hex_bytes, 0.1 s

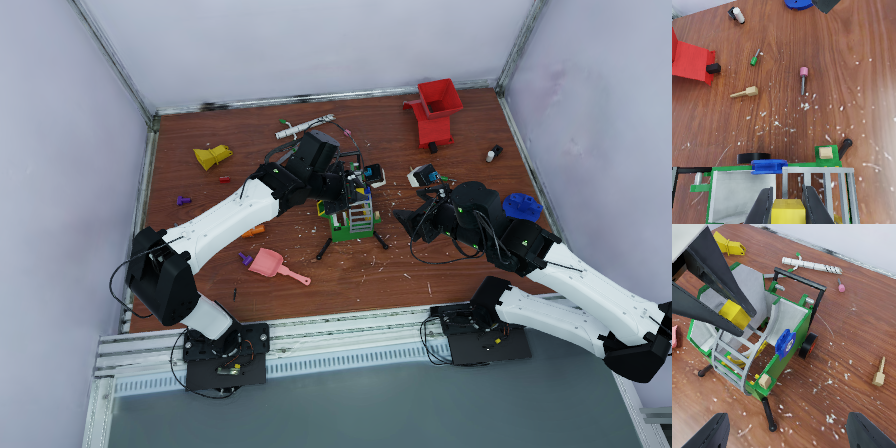R 143 705 410, -57 50 65, 75 0 66, 67. L 40 726 454, 68 67 29, 12 29 -95, 15. Camera 936, -2 89 46, 100 2 0

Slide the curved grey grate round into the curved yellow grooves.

8008008008008008003C3800800800800800800FFF
